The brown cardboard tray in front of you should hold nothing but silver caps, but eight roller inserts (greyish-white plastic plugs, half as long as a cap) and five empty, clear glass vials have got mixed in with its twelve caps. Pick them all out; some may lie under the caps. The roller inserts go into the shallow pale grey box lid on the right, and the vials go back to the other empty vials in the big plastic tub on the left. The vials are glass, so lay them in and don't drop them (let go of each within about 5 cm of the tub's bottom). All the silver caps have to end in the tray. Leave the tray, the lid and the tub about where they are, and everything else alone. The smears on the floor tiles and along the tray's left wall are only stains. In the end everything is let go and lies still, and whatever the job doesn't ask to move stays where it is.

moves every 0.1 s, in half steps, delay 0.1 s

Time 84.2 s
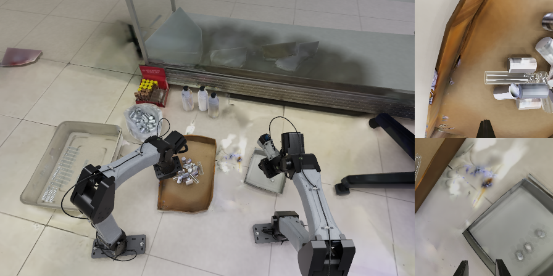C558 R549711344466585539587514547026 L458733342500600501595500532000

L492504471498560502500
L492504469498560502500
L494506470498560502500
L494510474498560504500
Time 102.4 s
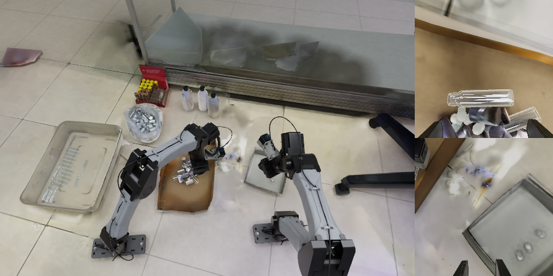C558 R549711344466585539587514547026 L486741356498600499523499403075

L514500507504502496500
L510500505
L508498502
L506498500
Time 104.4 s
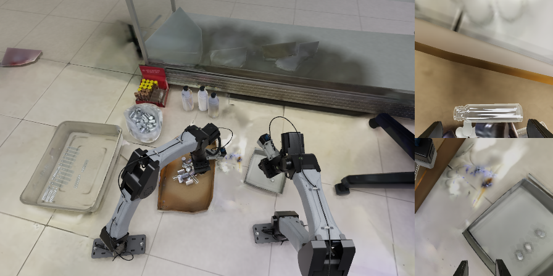C558 R549711344466585539587514547026 L488743358501600502523502403075

L491534489496500504500
L489532487496500504500
L489530487496500504500
L491526489496500506500
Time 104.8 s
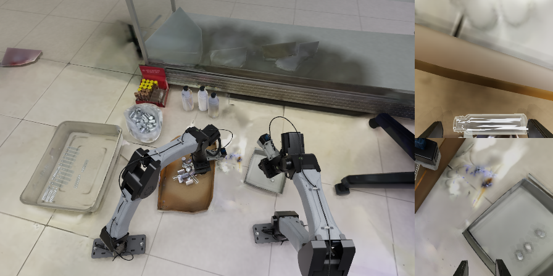C558 R549711344466585539587514547026 L489746358502600503523502403075

L491522489494500506500
L489518489496500506500
L491512491
L493508492
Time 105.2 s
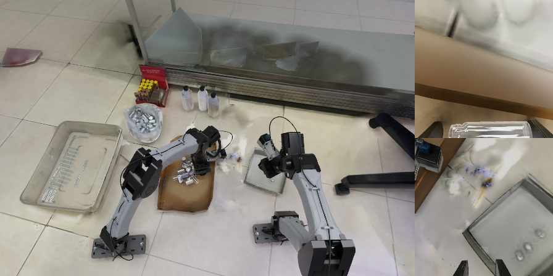C558 R549711344466585539587514547026 L488748358501600502523502403075

L491508491
L491506491
L492506494498498502483
L496502496498498500483
L498500498500500500491
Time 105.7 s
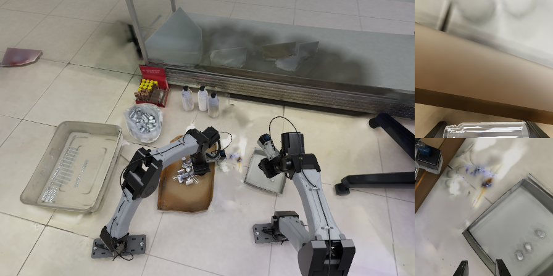C558 R549711344466585539587514547026 L488749357500600501523501403067

L498500498500500500494
L498500498500500500494
L498500498500500500494
L498500498500500500504
hold
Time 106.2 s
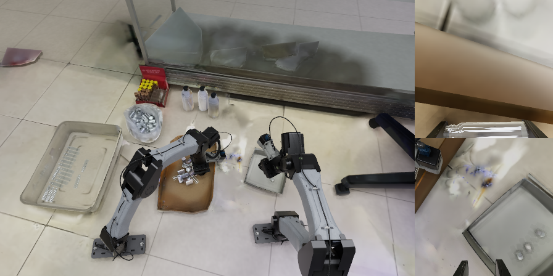C558 R549711344466585539587514547026 L488749357500600501523501403065

L498480498
L498460498
L494420502
L496382508
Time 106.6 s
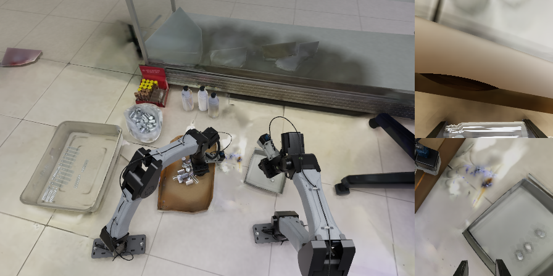C558 R549711344466585539587514547026 L486749355497600498523499403065

L487374523511500489500
L466380530515500485500
L464408530513500487500
L467438522509500491500
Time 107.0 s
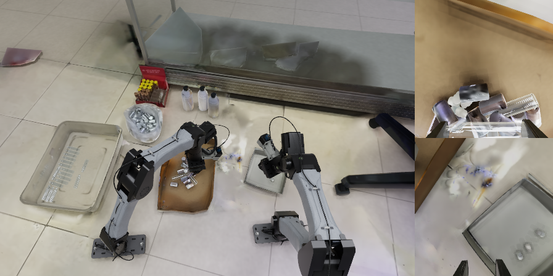C558 R549711344466585539587514547026 L481736355497600498523499403065

L477466509504502496500
L480474503
L486470505504502496500
L489466509506502494500
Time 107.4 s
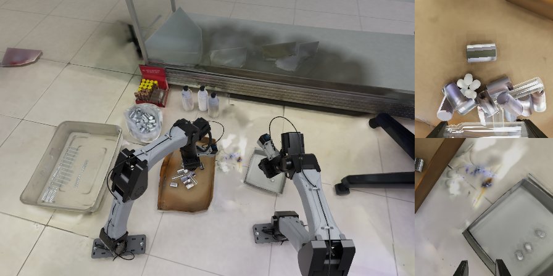C558 R549711344466585539587514547026 L478734356497600498523499403065

L495464512506502492500
L497466512506502492500
L497466512506500494500
L497466510506500494500
